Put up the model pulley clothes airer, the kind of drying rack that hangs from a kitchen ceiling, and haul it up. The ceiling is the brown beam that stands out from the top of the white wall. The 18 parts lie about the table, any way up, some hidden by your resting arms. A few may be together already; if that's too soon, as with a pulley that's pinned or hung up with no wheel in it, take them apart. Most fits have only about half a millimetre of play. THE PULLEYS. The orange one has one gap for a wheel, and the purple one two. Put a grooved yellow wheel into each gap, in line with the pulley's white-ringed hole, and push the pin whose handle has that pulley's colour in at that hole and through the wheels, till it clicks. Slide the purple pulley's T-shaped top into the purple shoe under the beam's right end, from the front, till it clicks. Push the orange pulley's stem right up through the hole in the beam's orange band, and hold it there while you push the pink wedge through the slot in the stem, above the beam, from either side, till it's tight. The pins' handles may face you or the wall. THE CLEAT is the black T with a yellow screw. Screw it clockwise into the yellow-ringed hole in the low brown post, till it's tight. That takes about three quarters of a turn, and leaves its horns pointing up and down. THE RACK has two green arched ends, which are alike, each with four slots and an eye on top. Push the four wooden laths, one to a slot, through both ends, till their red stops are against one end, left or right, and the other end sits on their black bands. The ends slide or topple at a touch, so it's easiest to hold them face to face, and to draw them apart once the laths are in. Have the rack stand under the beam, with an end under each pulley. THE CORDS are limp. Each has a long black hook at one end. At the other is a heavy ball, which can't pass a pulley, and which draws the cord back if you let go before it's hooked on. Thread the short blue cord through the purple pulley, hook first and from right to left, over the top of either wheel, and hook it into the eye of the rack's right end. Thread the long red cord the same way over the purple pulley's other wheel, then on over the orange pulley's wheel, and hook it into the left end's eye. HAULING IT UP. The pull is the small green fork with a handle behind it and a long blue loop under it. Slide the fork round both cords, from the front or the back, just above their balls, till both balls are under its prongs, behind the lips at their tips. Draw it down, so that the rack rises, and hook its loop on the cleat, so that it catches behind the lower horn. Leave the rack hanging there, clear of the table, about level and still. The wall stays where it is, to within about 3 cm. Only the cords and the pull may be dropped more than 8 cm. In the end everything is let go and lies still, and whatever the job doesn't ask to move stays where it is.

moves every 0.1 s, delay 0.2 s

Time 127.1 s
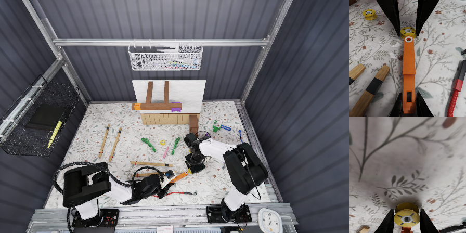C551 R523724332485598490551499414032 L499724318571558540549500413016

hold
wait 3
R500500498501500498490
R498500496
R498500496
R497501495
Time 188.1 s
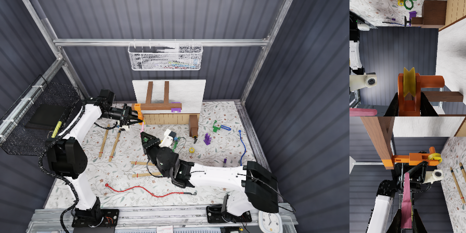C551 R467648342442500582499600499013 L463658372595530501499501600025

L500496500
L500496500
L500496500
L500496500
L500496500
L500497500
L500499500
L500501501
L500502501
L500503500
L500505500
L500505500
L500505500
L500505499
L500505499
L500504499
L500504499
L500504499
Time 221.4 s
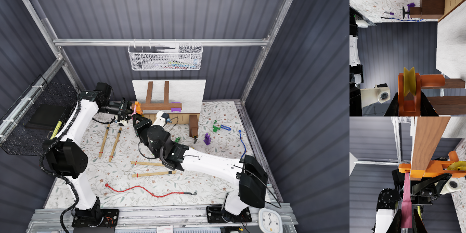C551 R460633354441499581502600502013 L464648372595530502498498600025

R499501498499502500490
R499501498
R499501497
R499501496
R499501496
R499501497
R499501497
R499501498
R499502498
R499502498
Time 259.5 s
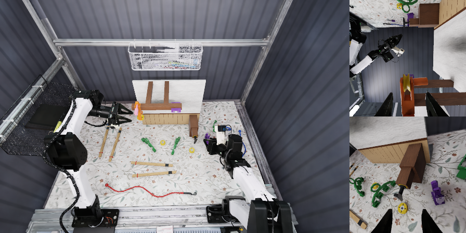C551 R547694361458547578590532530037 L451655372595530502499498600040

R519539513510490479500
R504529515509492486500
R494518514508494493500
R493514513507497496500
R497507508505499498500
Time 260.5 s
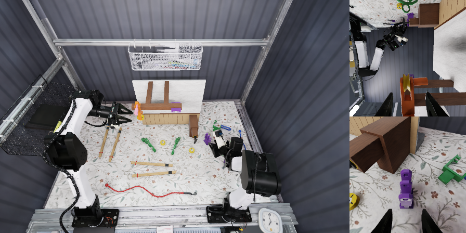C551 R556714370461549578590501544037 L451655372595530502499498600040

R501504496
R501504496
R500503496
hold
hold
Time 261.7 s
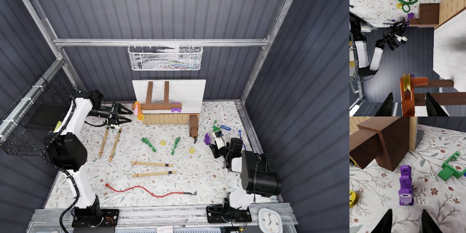C551 R556715369463550578591501542037 L451654372595530502499498600040

R498502504
R496504507500499500500
R495506511
R497508513
R498506515
R499502516
R499501516
R500502516
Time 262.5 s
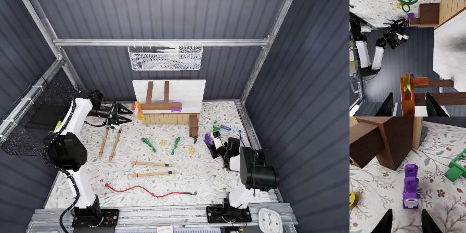C551 R554718371461551577590502544037 L451654372595530502499498600040

R501501513
R501501512
R500501512
R500502511
R501502509
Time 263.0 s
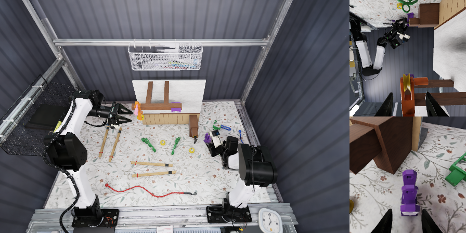C551 R553718374462551577590501544037 L451654372595530502499498600040

R502501508
R502500508
R502500507
R502500506
R501500503
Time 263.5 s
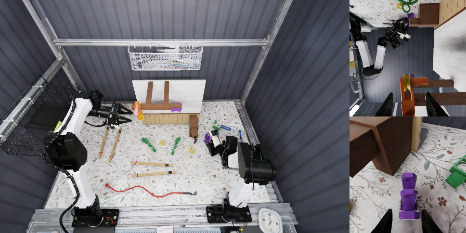C551 R553719375462551577590501543037 L451654372595530502499498600040

hold
hold
hold
hold
R500500500501500500463
R500500500500500500463
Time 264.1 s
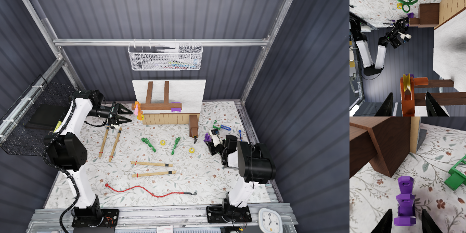C551 R553719376462550578590501543037 L451654372595530502499498600040

R500501500500500500484
R500500499500500500484
R500500499500500500483
R500488500
R500477499
R499465494496501501490
R497457489493501503490
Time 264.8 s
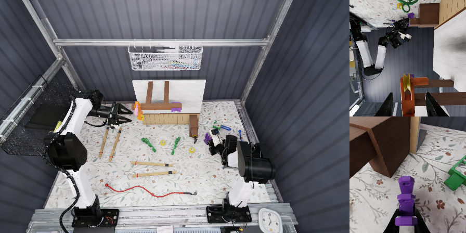C551 R553718376462551578590501543018 L451654372595530502499498600040

R494467475485503507490
R491483460477504510490
R490502453473504510490
R491509454473504509490
R493510459476504508490
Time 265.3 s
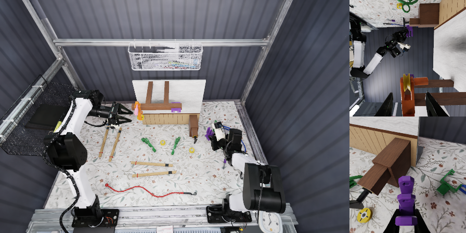C551 R552701372462552577591508540018 L451654372595530502499498600040

R493506461478504507490
R493501462480504507490
R492499463480504507490
R492499463480504508490
R492500462480504508490
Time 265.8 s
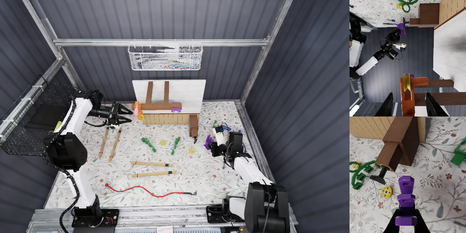C551 R550702358460566563592527530018 L451654372595530502499498600040

R492500460479504508490
R490499458479503509490
R489498457479503510490
R488498456478503511490
R486498458477503511490
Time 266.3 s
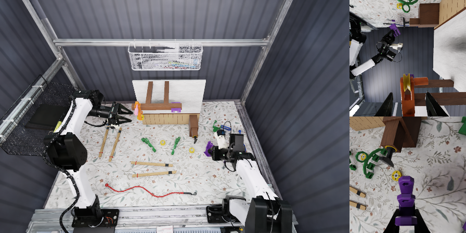C551 R548701348459574553591538518018 L451654372595530502499498600040

R484498460477504511490
R482498461477504510490
R481497461477504511490
R481496464477505509490
R481496468477506508490
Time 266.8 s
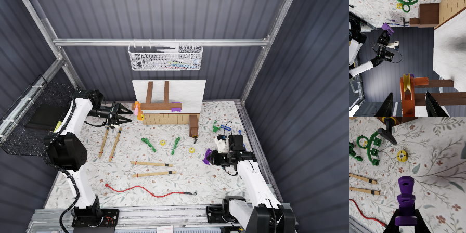C551 R545701337455581538588548502018 L451654372595530502499498600040

R480497469477506506490
R482498471476507505490
R484501473476508502490
R485502476476509500490
R485502478477510498490
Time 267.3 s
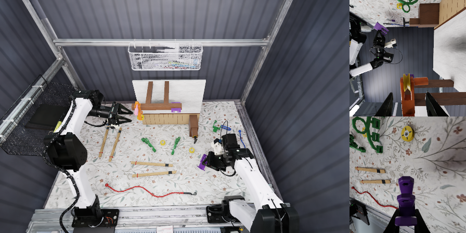C551 R537699329450584521583553483018 L451654372595530502499498600040

R486502479478510497490
R486503482479511495490
R486504484479511494490
R486504486479511493490
R486504486479511493490
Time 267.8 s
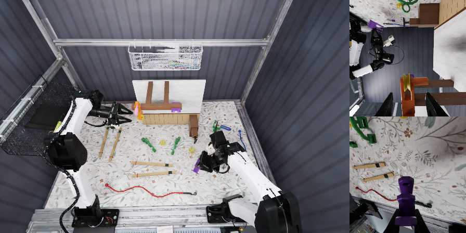C551 R529700326454588506582545465018 L451654372595530502499498600040

R486503487478511493490
R486503486477511494490
R487503486477511494490
R487502485477510494490
R486504483476510494490
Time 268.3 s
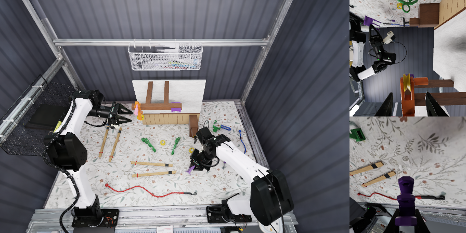C551 R521701326458591494580533449018 L451654372595530502499498600040

R484506482476509494490
R484508480475509494490
R484508479475509494490
R489512480479508494490
R495515480482506495490
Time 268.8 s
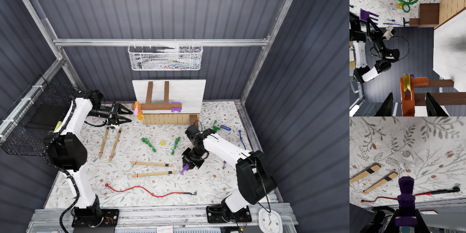C551 R513705327463590479575516436018 L451654372595530502499498600040

R499515481486504496490
R500514483488503498490
R501512482490502498490
R503511481490501498490
R505511480490500498490
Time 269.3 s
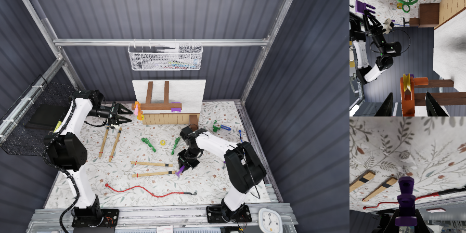C551 R509711327464589472570507429018 L451654372595530502499498600040

R506511480491499498490
R507512480491499498490
R507511480491499498490
R507508480491499498490
R507505480491499498490
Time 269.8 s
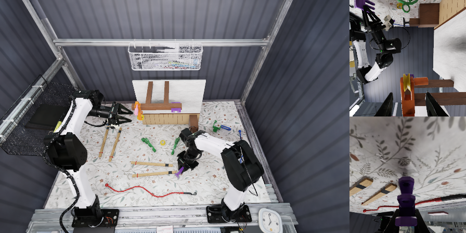C551 R509714327463589472570506429018 L451654372595530502499498600040

R507503480491499498490
R507503480491499498490
R507503479491499498490
R507502481491499497490
R506500485493499498490
